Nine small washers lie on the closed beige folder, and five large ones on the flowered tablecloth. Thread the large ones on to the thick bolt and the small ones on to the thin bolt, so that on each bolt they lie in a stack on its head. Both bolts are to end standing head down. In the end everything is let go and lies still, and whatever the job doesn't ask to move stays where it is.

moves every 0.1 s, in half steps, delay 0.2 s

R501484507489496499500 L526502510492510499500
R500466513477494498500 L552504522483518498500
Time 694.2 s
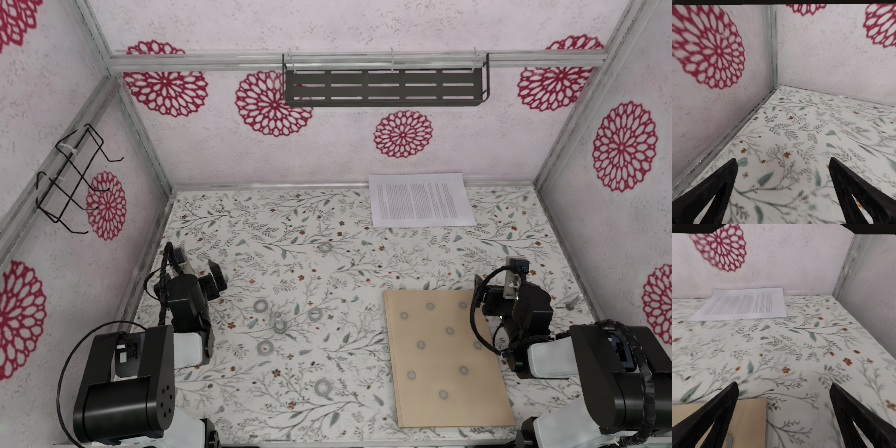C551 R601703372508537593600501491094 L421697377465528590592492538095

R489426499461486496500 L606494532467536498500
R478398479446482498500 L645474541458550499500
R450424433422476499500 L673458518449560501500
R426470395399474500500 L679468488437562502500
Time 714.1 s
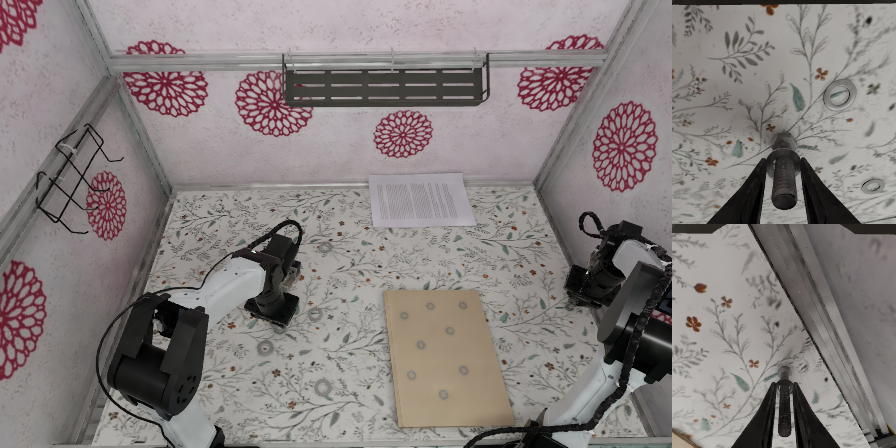C551 R649714363507599509585499447022 L472713350503600508595500468039

R492454484 L495462478
R473424468502498499500 L488422460506500495500
R456394456504496499500 L484388446514500491500
R416408473506482498500 L492388465530500486500
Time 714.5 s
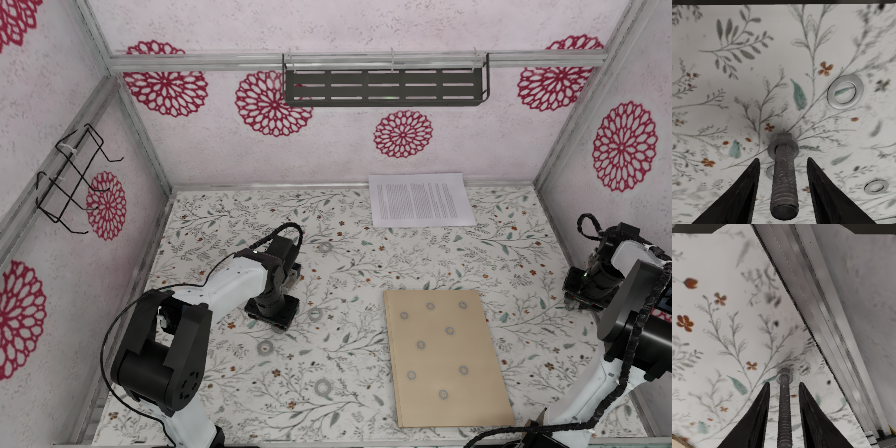C551 R648713362506600507585499447031 L472711348503600507595500468049

R383438493507468499500 L500412487534500482500
R347482512504454502500 L524438545529502484500
R334504522505448503500 L547442601525502487500
R332504532511444504500 L567442654524502488500
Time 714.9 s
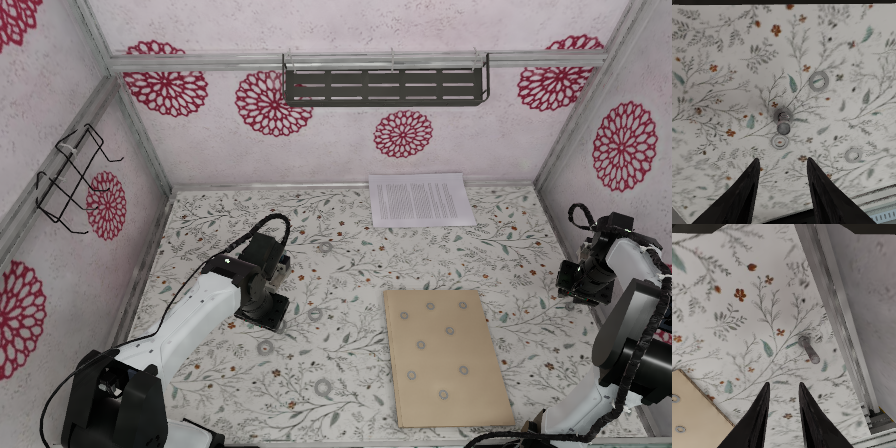C551 R631703361507599511592498460031 L470696344509597523595499468049

R335494542518444503500 L579438681525502487500
R338488545522446505500 L581452684523502487500
R338490545524446507500 L581466677521502488500
R366506530519456508500 L581484671521502488500
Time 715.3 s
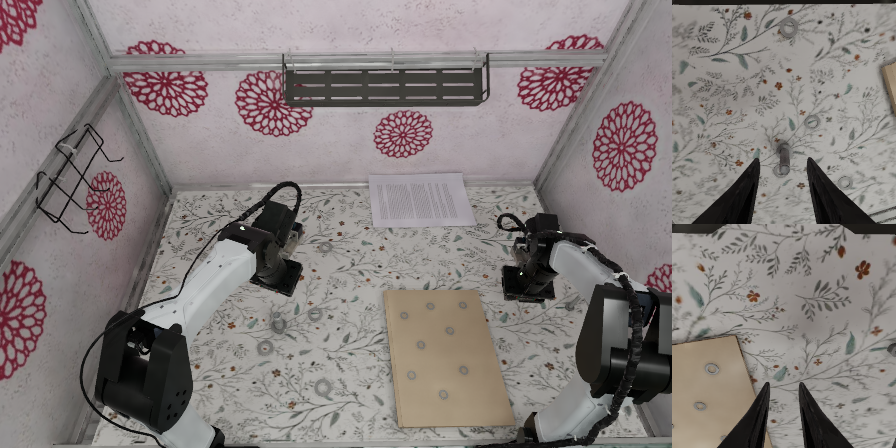C551 R603708365501599513600500492031 L480690369512594531595499468049

R395522517515466506500 L583496670521502488500
R443530503509482505500 L585516666520502489500
R477532498507492505500 L584530662520502489500
R495518504507498505500 L565564623508502494500
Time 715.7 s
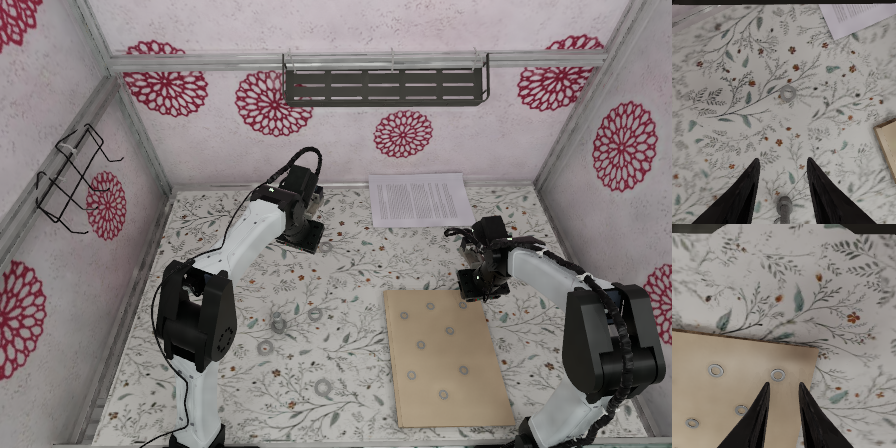C551 R583712366496598518599501515031 L491692396515591538594498467049

R498504510507500505500 L547590586496502498500
R496494514507500505500 L524602535486500501500
R497492513505500503500 L510600502480500504500
R498494507 L504570483483500504500
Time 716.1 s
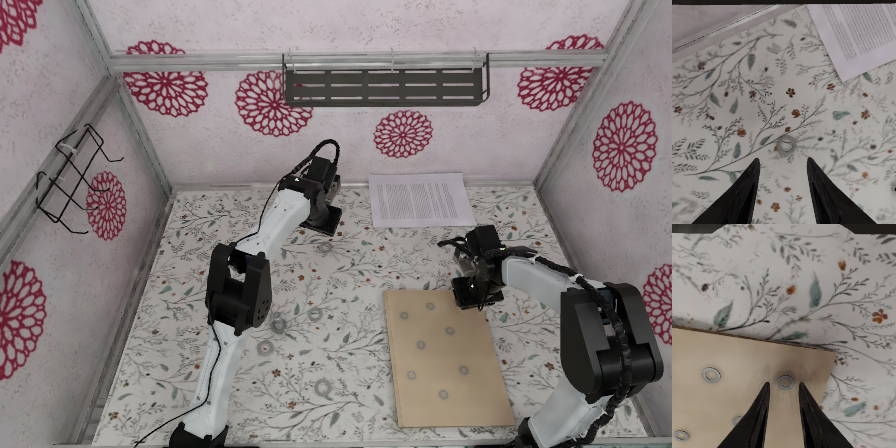C551 R583715366496598519599501516031 L499708413515591538594498466049

R499494506 L504544486490500500500
R498494504 L509518495
R500494503 L510508500
R501496504 L512498505
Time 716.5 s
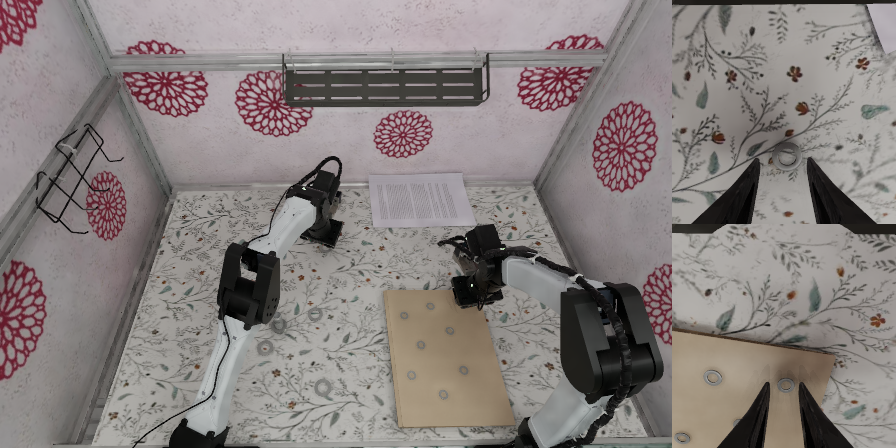C551 R583715366495598520599502516031 L498718409511595529594499467049

R503496503 L514494507
R503496503 L514496507
R500496503 L514494507
R500496503 L511496507
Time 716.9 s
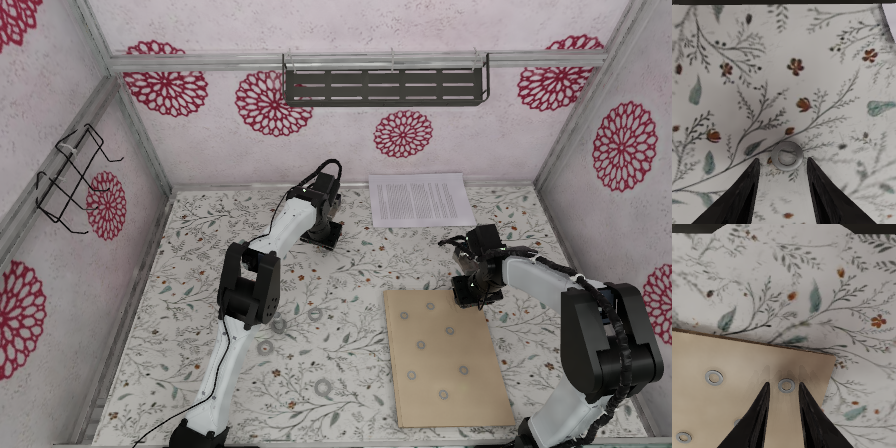C551 R583715366494598520599503516031 L498719409511595528594499467049

R500496503 L509496505
R500496503 L505496503
R500496503 L503498503
R500496503
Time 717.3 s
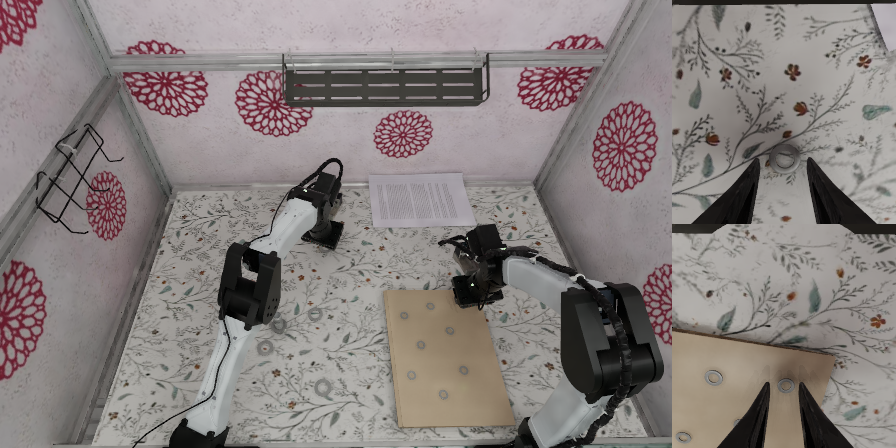C551 R583715366494598520599502516031 L499718410512595530594498467049

hold
hold
hold
hold
